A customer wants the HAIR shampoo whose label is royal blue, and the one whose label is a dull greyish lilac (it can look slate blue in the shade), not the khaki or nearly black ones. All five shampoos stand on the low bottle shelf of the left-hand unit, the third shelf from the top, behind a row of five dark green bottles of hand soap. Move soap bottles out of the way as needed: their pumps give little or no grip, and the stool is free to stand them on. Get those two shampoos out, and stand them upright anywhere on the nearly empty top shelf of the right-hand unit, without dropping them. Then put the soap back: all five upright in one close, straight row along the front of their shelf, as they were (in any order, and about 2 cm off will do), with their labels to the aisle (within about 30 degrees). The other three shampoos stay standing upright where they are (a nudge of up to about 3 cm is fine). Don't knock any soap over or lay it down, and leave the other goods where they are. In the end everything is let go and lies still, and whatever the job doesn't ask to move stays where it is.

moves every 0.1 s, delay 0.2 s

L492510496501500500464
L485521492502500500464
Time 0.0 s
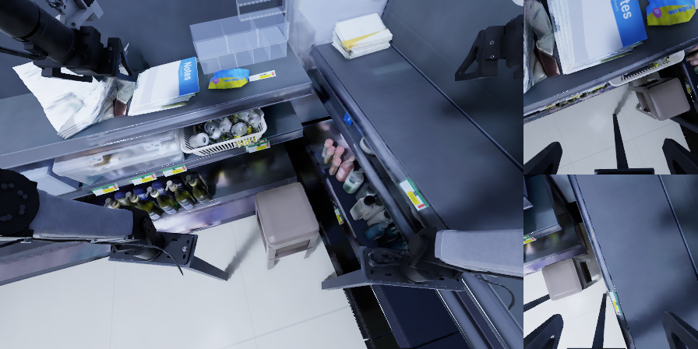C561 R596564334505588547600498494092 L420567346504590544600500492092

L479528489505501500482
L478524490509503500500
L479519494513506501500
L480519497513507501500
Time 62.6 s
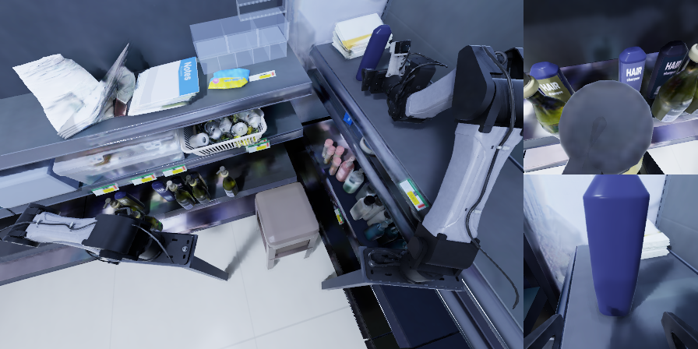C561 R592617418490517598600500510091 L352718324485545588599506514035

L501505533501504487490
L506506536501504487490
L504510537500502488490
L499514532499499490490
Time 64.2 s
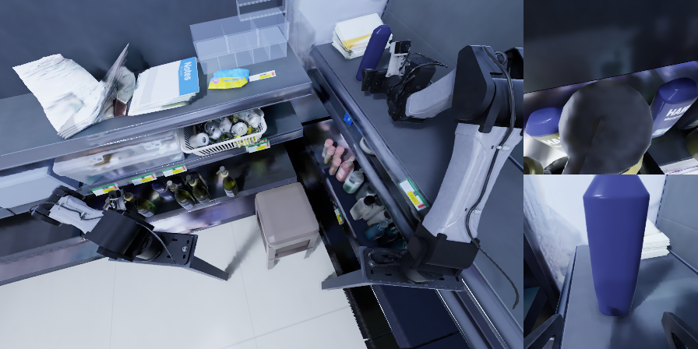C561 R592617418490517598600500510092 L339722348489542590599505510035

L514522500497499492490
L513520499496499492490
L512518499496499493490
L513518499496499493490
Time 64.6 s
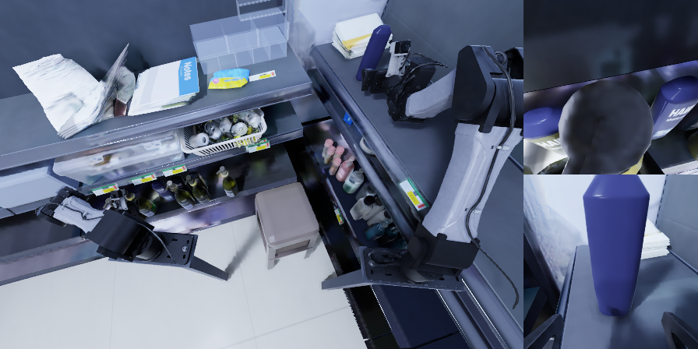C561 R592617418490517598600500510092 L340724349489542590599505510035

L513518499497499493490
L513517498497499493490
L511514497497500493490
L507508497498500495490
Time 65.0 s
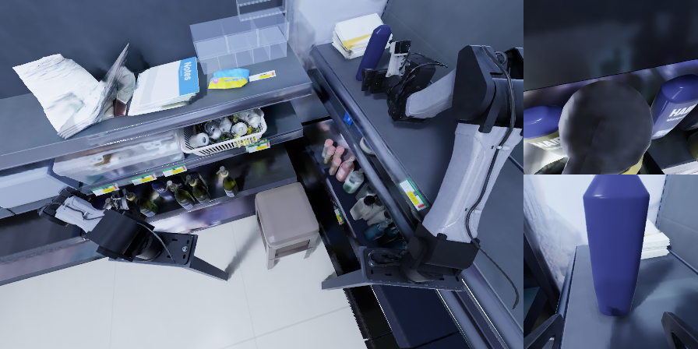C561 R592617418490517598600500510092 L341726349489543589599503510035

L501502499
hold
hold
hold
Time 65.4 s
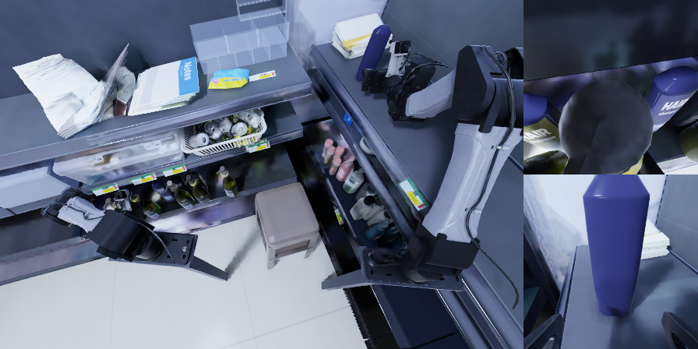C561 R592617418490517598600500510092 L343728348491545589599499511035

hold
L502503498499499499524
L504506497498499498524
L507505485498499498522
L510504472498499498500
L516504459497499498500
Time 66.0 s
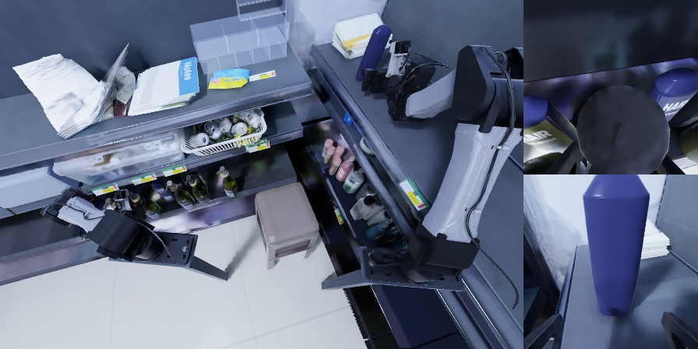C561 R592617418490517598600500510092 L343728349492544589600499510057

L515502450497499499500
L509498457
L517497468497500502500
L529499475496501502500
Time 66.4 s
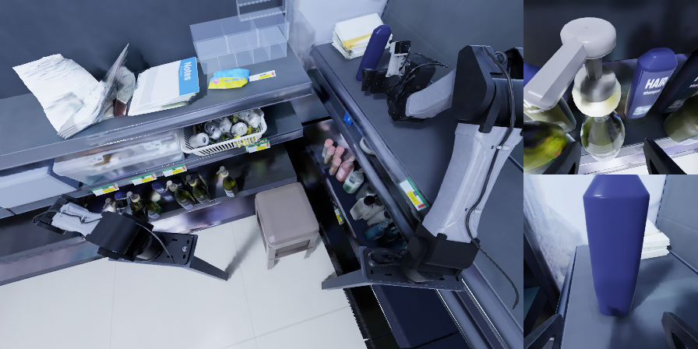C561 R592617418490517598600500510092 L348728335490545589599497512058

L534501479496501501500
L540503489495500501500
L538503497494498502500
L538504502493497503500
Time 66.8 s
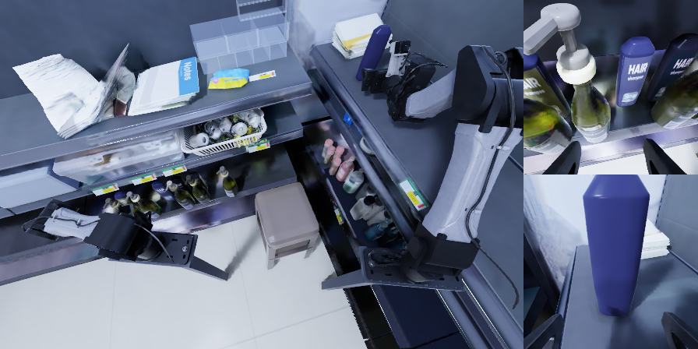C561 R592617418490517598600500510092 L357727331492546588599496511058

L534509511493493501500
L526512514493489500500
L520514512493486498500
L514512506493485497500
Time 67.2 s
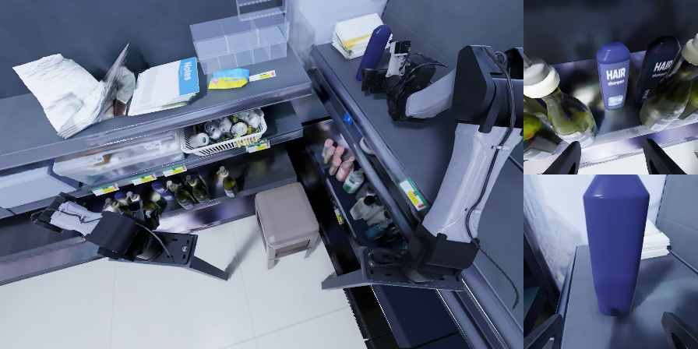C561 R592617418490517598600500510092 L366727338491547588599500510058

L506510499494485498500
L502510496494486498500
L502511494494487498500
L503511495494488498500
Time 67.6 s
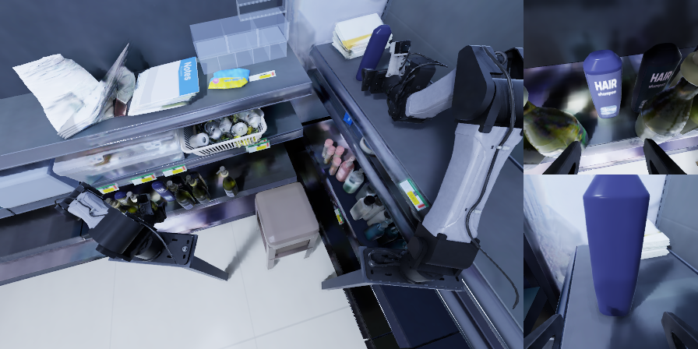C561 R592617418490517598600500510092 L367727343485548587599500516058

L502511495494489498500
L502512495494489498500
L502512494494490498500
L501512493495491499500
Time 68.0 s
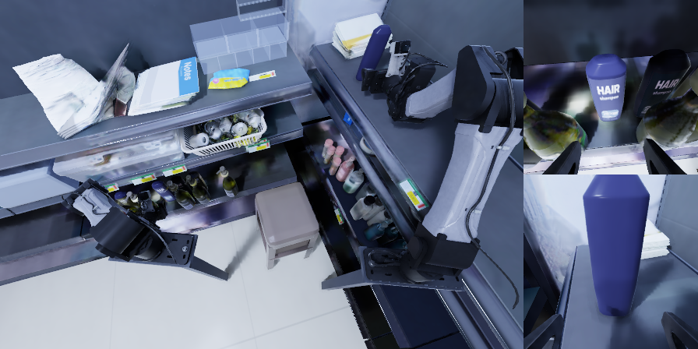C561 R592617418490517598600500510092 L367727345482549585598499522058

L502512490495492499500
L502511488495492500500
L504511486495493499500
L505511487495494499500
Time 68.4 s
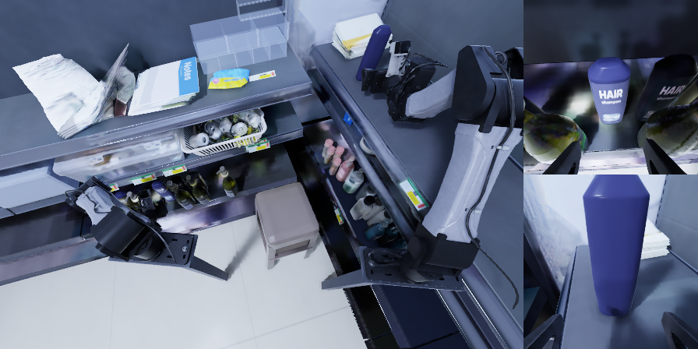C561 R592617418490517598600500510092 L367727347479549584597499524058

L505511487495495499500
L505512486495495500500
L505510488495495500500
L503507492496496500500
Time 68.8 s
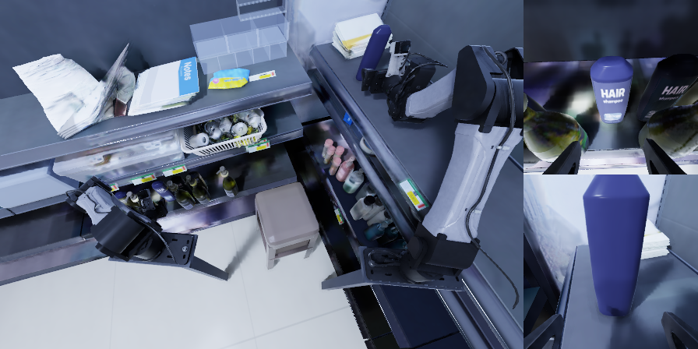C561 R592617418490517598600500510092 L367729345477551583596499527058

L500502496
hold
hold
hold
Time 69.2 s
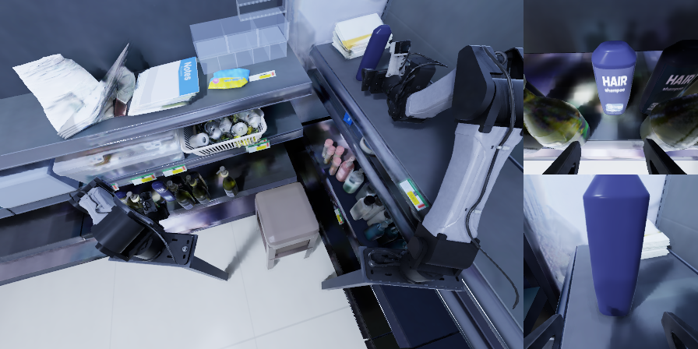C561 R592617418490517598600500510092 L367730344475553581596500530058

hold
hold
L499499501
L499499501
L499499501
L499499501
L499499501
L499499501
L499499501
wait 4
L497499512503501501512
L495500522505501501512
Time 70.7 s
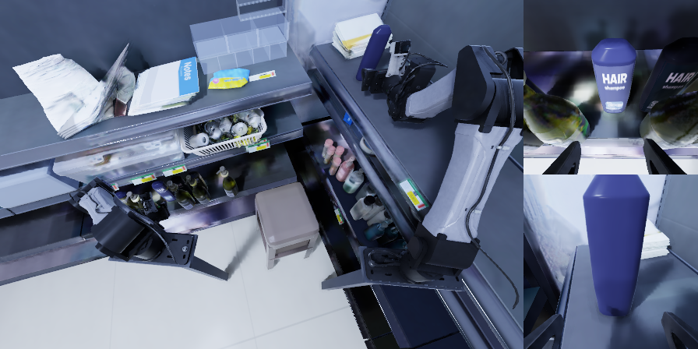C561 R592617418490517598600500510092 L368730343475554581595500530061

L492501535507501502507
L492504539507500501500
L497509527504498499500
L500513518501497497500
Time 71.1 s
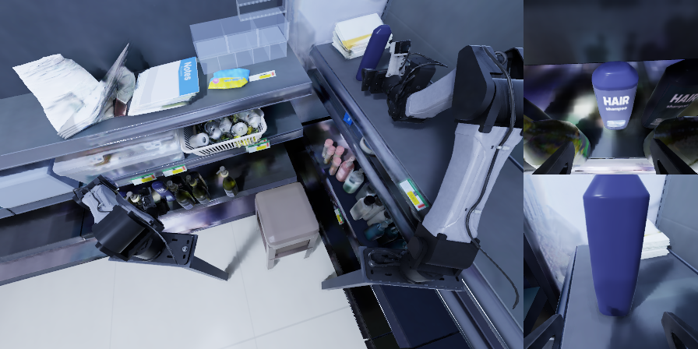C561 R592617418490517598600500510092 L364728354475545586596502527070

L500515512498496496500
L499516511497496496500
L499516510497497496500
L500516505496497496500
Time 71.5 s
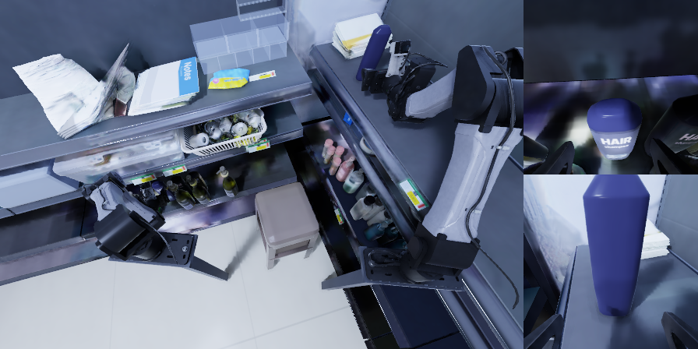C561 R592617418490517598600500510092 L362727362475541588596502527070

L502517502496497496500
L503518500495497496500
L502517502495497497500
L502517502495497497500
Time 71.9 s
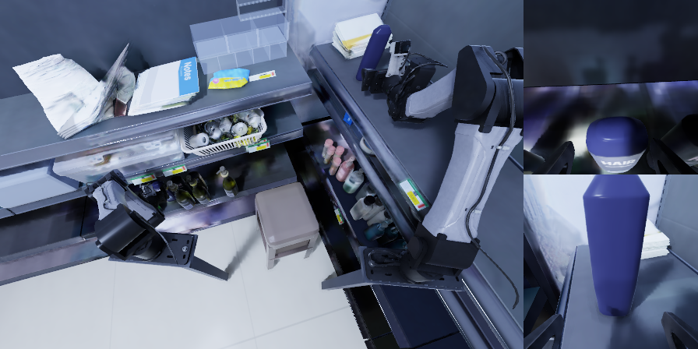C561 R592617418490517598600500510092 L361727366475540588596501527070

L502516502495498497500
L501516502496498497500
L502515499496498497500
L503515497496498498500
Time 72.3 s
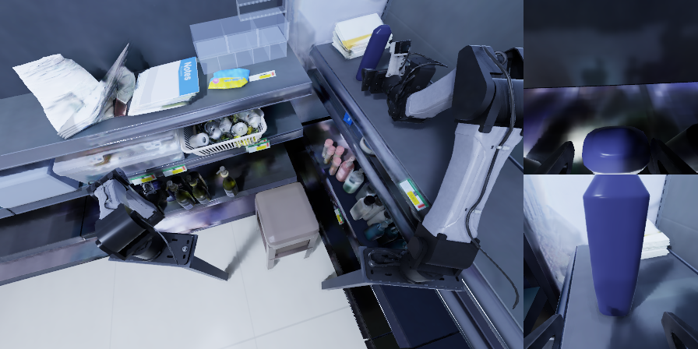C561 R592617418490517598600500510092 L360728368475541588596501527070

L505516495495498497500
L505515495496498497500
L505515495496498497500
L504514495496498498500
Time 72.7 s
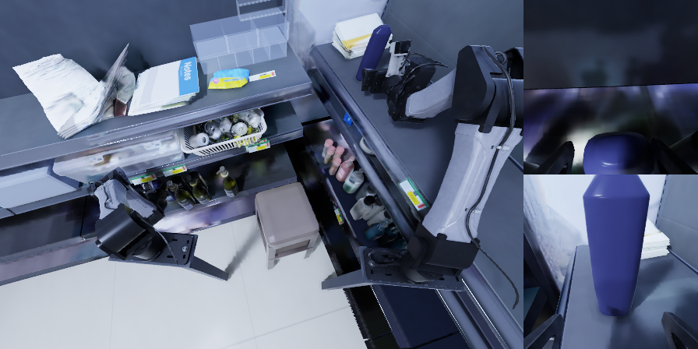C561 R592617418490517598600500510092 L360728369475541588596501527070

L504513495496498498500
L503510495497498499500
L501505498
hold
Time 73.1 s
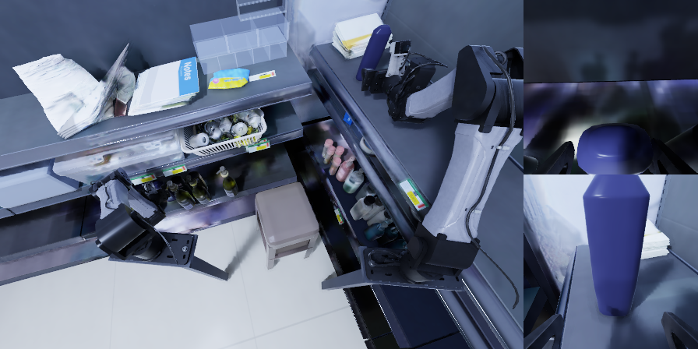C561 R592617418490517598600500510092 L361731367474544586596500529070

L499498501
L499498501
L499498501
L499498501
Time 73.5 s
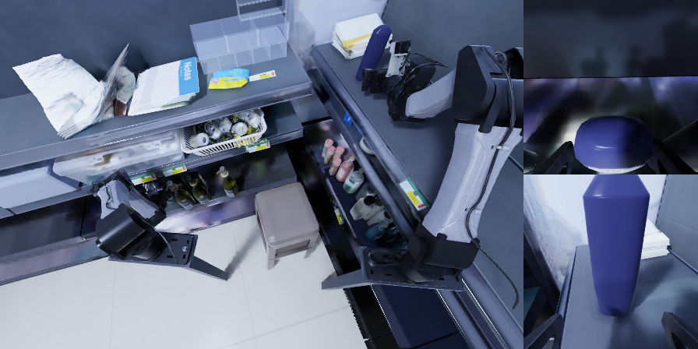C561 R592617418490517598600500510092 L361732367473545585595500530070

L499498501
L499498501
L499498501
L499498501
L499498501
L499498501
L500498501
L500498501
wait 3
L499498501501501500460
L500499501501501500460
L499499501501500500460
L499498501501500500460
L499499501501500500460
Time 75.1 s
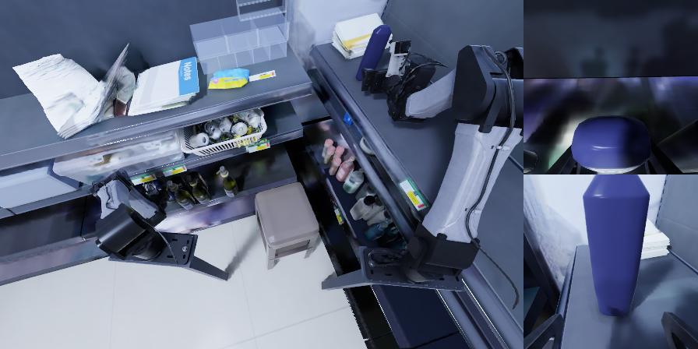C561 R592617418490517598600500510092 L361732367474545585596500530055

L499489497
L498479494
R489502492500496501500 L501476481501505500490
R478502484501491501500 L501472474502509501490
R480502483501491501500 L494473483504508504490
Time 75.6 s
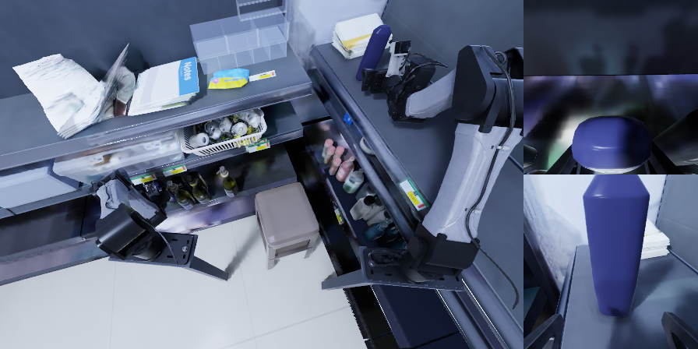C561 R592618417490518598599501510092 L365732361477550584596496529055

R471496480503487500500 L494470486506510507490
R463486478506484500500 L496467488507513509490
R455483473507481500500 L499464484508516509490
R463476480508484500500 L494465492508513510490
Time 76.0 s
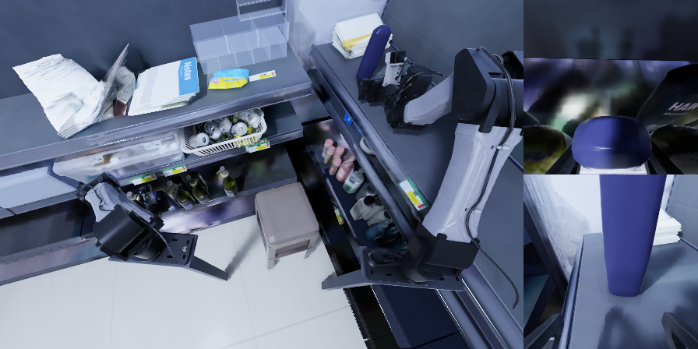C561 R585626410481522596598504519092 L368731350483552584597492524055

R464469481510484499500 L494466491509512511490
R463467479511483499500 L498468486509512511490
R457472472510480500500 L502468478508512510490
R463474478509483499500 L499472483508510509490
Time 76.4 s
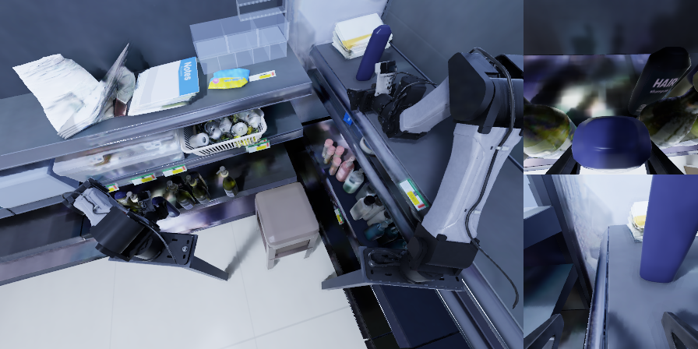C561 R578626404470521593595505530092 L370728344487551585598492519055

R463475477509483499500 L504472487508513509490
R461475475509482500500 L509471489508517509490
R456476470509480500500 L517472484507520507490
R464476477509483500500 L514477487506516505490
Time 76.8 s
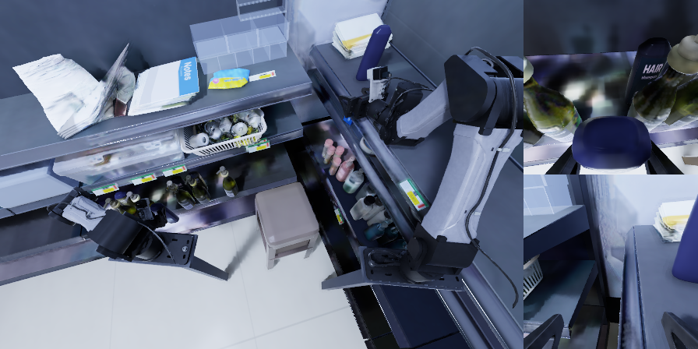C561 R568626397457520588590506543092 L372725335490549587599495514055

R464477476509483500500 L518479497506518503490
R463477474509483500500 L523479505506521502490
R457480468509480500500 L527477508506523500490
R464479474508483500500 L523478508507520499490
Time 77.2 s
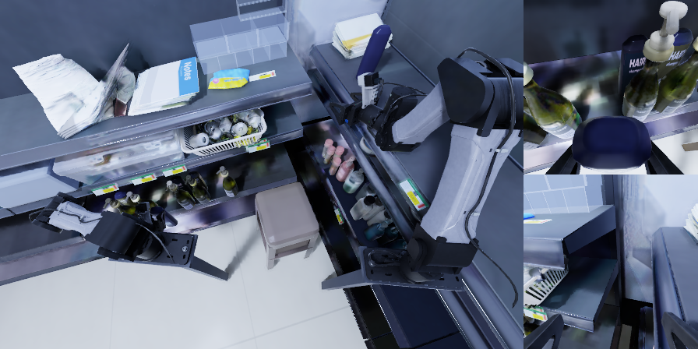C561 R558626391444518581583507555092 L375723331497549587600499504055

R465479474509483500500 L526478509507520498490
R465480472509483500500 L530478508506521497490
R459482467508481500500 L534477509506522496490
R466482473508484500500 L529477508506518495490
